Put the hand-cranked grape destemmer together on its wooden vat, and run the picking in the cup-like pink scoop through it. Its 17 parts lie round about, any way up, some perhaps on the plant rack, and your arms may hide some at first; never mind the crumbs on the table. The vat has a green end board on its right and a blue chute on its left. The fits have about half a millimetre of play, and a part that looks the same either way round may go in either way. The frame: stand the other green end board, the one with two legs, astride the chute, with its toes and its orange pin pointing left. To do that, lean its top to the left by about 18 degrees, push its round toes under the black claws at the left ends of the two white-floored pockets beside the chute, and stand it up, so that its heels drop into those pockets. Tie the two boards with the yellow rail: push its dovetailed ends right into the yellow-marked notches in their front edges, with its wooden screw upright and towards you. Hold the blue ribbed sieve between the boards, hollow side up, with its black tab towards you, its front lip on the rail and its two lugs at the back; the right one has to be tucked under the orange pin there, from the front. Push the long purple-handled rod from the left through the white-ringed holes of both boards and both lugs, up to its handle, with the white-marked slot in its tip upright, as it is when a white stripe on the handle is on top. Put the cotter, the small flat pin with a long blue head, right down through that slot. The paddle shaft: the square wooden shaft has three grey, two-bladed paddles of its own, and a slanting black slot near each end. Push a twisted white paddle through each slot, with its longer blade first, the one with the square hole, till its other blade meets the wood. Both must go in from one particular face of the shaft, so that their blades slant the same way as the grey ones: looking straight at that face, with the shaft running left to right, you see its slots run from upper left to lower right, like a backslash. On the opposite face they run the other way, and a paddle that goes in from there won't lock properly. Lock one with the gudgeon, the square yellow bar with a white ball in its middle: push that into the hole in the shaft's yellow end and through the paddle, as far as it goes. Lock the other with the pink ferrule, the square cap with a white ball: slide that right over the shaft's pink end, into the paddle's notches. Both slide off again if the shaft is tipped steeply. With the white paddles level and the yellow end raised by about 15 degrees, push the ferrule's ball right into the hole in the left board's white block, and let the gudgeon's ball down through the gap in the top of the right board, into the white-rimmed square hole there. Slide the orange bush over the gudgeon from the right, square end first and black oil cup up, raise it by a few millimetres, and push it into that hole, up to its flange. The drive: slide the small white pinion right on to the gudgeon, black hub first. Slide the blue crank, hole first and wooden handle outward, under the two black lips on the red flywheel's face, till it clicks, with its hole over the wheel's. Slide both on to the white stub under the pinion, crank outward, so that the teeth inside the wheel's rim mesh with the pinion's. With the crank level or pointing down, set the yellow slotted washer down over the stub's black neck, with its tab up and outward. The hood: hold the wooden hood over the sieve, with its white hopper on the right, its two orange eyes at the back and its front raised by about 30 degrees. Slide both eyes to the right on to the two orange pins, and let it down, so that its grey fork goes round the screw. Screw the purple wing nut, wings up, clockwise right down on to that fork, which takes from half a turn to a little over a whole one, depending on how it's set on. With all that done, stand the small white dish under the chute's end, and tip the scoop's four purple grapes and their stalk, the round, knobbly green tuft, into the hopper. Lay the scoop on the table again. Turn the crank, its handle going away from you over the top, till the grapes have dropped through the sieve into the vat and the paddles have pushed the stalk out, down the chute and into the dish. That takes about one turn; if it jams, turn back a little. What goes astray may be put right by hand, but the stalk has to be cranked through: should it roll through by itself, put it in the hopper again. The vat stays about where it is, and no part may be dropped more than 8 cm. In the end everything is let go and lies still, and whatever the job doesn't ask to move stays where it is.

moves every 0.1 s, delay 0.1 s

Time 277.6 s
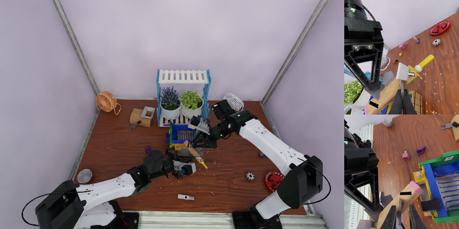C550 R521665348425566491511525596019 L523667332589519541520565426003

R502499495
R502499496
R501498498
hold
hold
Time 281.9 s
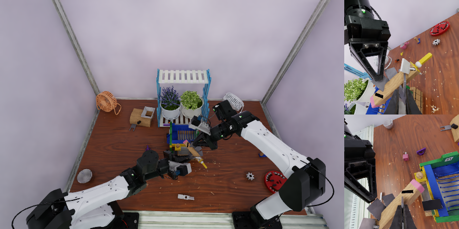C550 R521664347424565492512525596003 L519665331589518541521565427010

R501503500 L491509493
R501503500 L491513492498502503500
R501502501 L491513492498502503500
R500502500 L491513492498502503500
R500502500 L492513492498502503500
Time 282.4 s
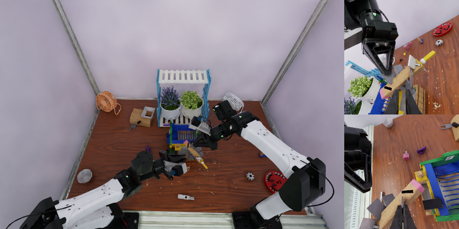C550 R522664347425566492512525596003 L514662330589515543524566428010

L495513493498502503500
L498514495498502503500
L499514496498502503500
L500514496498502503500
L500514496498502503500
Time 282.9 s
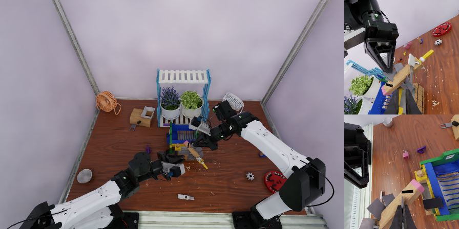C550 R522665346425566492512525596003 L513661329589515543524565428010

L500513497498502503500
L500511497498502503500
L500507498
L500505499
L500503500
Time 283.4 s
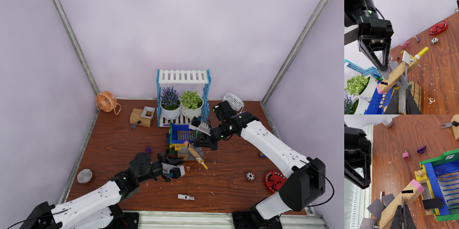C550 R522665347425566492512525596003 L513664328589518541521565427010

L500502501
hold
hold
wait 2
L503504496501497503500
L505509491500495507500
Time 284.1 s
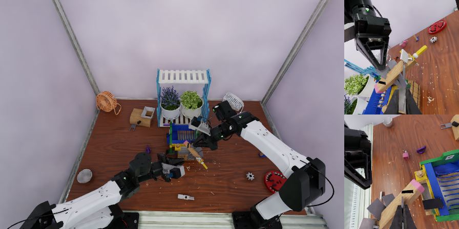C550 R522665347425566492512525596003 L513665328589519541520564426010

L509523482500488516500
L510533478500481524500
L509541478501473531500
L505543485502466535500
L500545489504461537500
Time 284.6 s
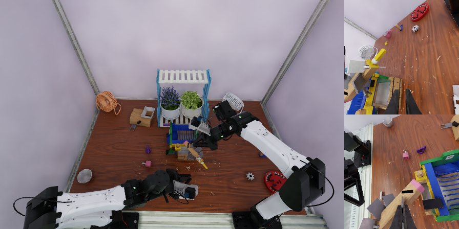C550 R522665347425566492512525596003 L521679313578543544505567426010

L496544490506459537500
L493542488508460537500
L491540485509461537500
L488537483509464536500
L484534481509467536500
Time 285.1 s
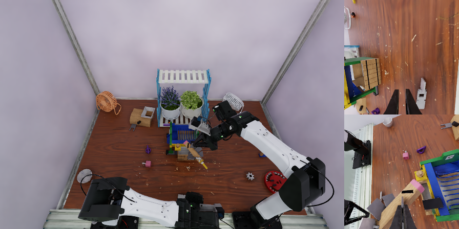C550 R522665347425566492512525596003 L529699303532570564495569427010

L478521487509474530500
L476509493509481524500
L474496499507488516500
L479491501506493510500
L484491501505496507500
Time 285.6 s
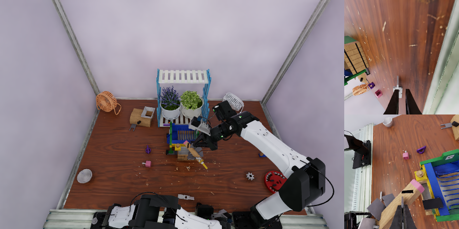C550 R522665347425566492512525596003 L530713297490570570494570429010

L488493501504498506500
L492494500504499505500
L493495500503500504500
L495496500503500504500
L496496501503501503500
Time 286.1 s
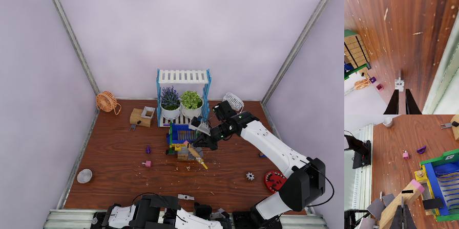C550 R522665347425566492512525596003 L527711297485569571494571430010

L498497502502501502500
L499498503
L500498503
L501499502
hold
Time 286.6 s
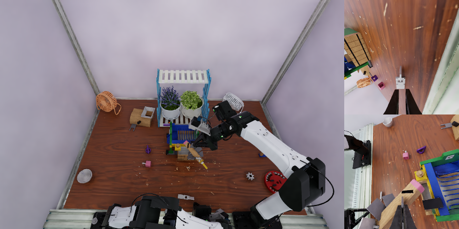C550 R522665347425566492512525596003 L526711297483567572492572431010

hold
hold
hold
hold
L499504506
L498508510500499500500
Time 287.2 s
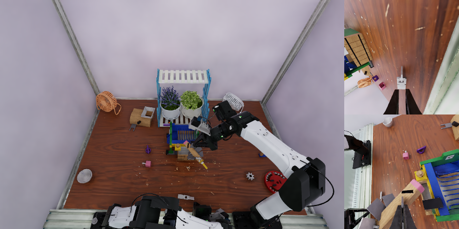C550 R522665347425566492512525596003 L526710297484567573492572432010

L498507509
L500507510
L501508510
L500509510
L500508508
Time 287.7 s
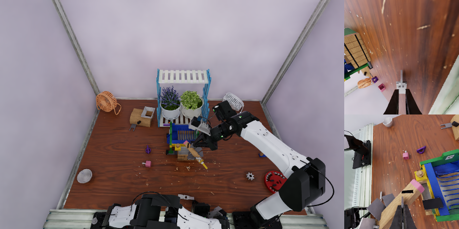C550 R522665347425566492512525596003 L525713300483566573491572432010

L501507507
L502506507
L502506507
L501505507
L501505506
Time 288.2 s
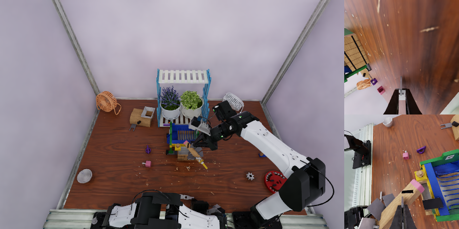C550 R522665347425566492512525596003 L525716303483566573491572432010

L501503504
L501502503
L501501502
L501501502
L501501502
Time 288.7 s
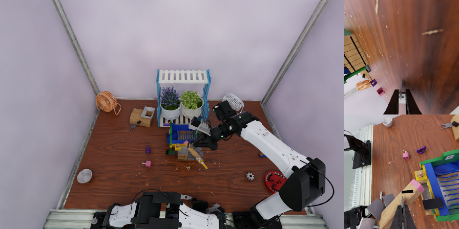C550 R522665347425566492512525596003 L525717303483567573491572432010

hold
hold
hold
hold
hold
hold
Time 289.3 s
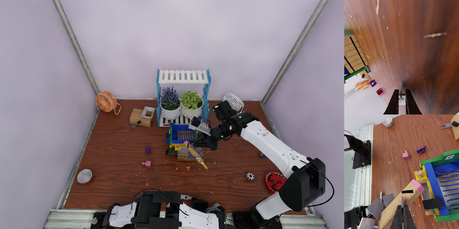C550 R522665347425566492512525596003 L525717304483567573492572432010

L500499500500500500490
L499499500500500500490
hold
hold
hold
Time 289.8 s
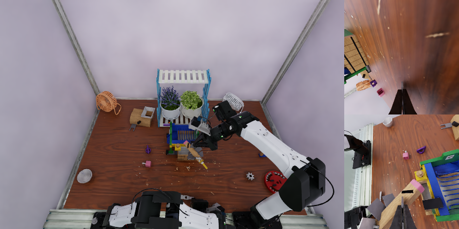C550 R522665347425566492512525596003 L525717304484566573491573432002

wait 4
L500492499
L500485499
L490469493
L482455486498501499499
L462445479
L445445474
L432452476
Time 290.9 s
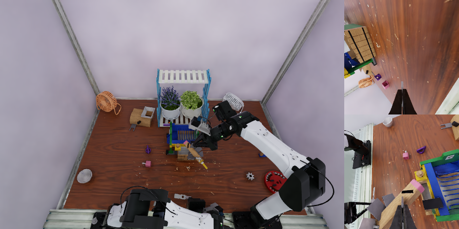C550 R522665347425566492512525596003 L518704301486567573492572431002

L427458481499497502499
L429468489497494503499
L432474493495492504499
L443485497487487505499
L452493498480484506499
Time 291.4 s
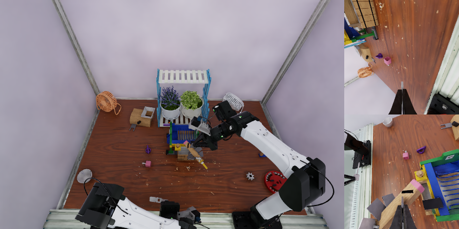C550 R522665347425566492512525596003 L495691295486569571492570429002

L468499495471483505499
L478502492464484504499
L490501486460488499499
L501498482458491493499
L514491481459494484499
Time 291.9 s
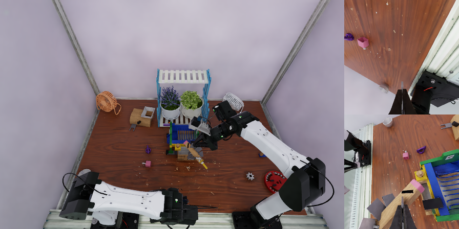C550 R522665347425566492512525596003 L481690296470589534513540409002

L522486482460497478499
R504502497498500502498 L528479485463500472499
R507505493496500504498 L532473488466502468499
R515511481492499511498 L535465493472504463499
R520514472488498518498 L537459496476506459499
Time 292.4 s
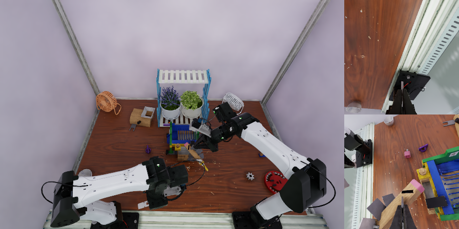C550 R523667344425565490512528595003 L485685295493599490529493405002

R523514466487497523498 L537451501482507455499
R521511464487496526498 L536445506486508452499
R513503471491495524498 L533439510493509450499
R508498479494496520498 L531433513499509448499
R502492489498496515498 L525428514506510447499
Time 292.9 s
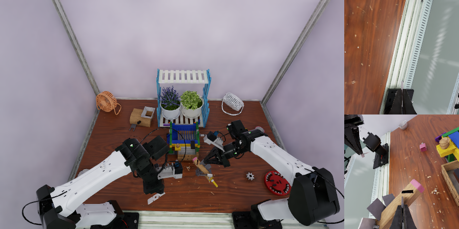C550 R533676332413546480505547588003 L492670300540588473520463409002

R500491494499497510498 L520422515511510446499
R499492497499498507498 L514418514517510447499
R500495498498499504498 L509416513522510447499
R500496498497500503498 L507421513526511452499
R500497498497500503498 L506428515529510457499
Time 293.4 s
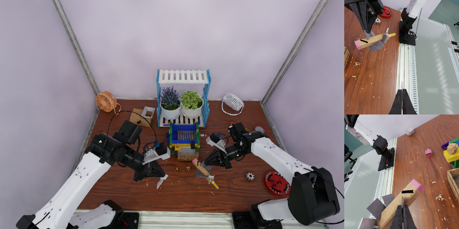C550 R533674330410538478498546589003 L494647308581557484501471404002

R501497499497501502498 L517448521526511466499
R501499500497500502498 L526466527523511474499
L542490534517510482499
L555509541511507488499
L564518539507504490499
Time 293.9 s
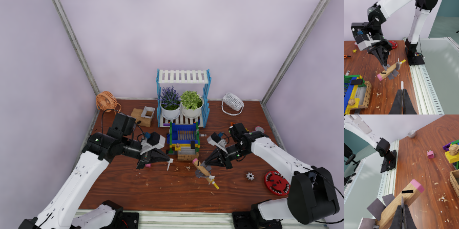C550 R533674329409535477497548588003 L500638318593535487489494401002

L568517539508500490499
L565513531508498489499
L561510525508496487499
L542507519507496488499
L525504515507497489499
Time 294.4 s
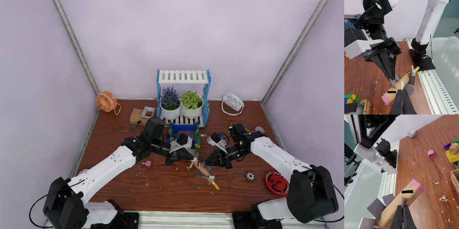C550 R533674329409535477496549587003 L523654326593533484486493401002

L514494512507498490499
L510488509507500491499
L508486506506501493499
L507487505505501494499
L507488504505501494499
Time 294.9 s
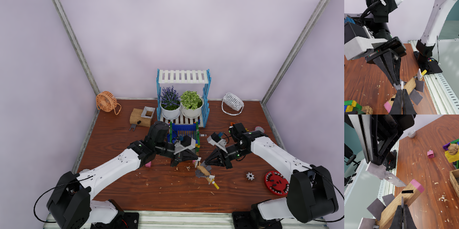C550 R533674330409535477497549587003 L526657328595529488488496401002

L507489504505501495499
L506490503504501495499
L504492502503501497499
L502493501502501497499
L501495500
